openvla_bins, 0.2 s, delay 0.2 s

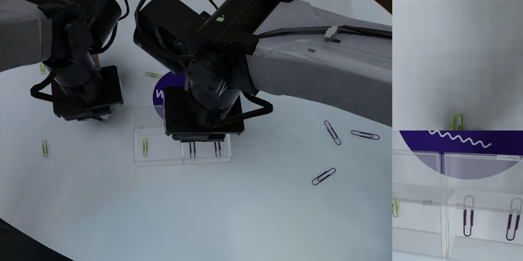R -5 6 525, -18 38 91, 98 -1 20, 14. L -166 -30 604, 0 37 93, 97 -22 8, 7. Camera 567, 0 -36 -93

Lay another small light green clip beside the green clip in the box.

137 129 127 127 136 137 67 132 124 113 129 133 128 7
